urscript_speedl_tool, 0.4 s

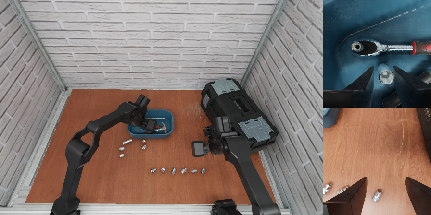R 217 728 365, -5 90 43, 99 0 12, 47. L -102 845 555, 11 94 32, 94 0 -34, 23. Camera 883, 1 78 63, 100 -1 0

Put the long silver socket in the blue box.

speedl(in_tool([0.000, 0.000, 0.000, 0.00, 0.00, 0.00]), a=5) # right
rq_move(108) # right
speedl(in_tool([0.007, 0.000, -0.036, 0.00, 0.00, -0.01]), a=5) # left
rq_move(184) # left
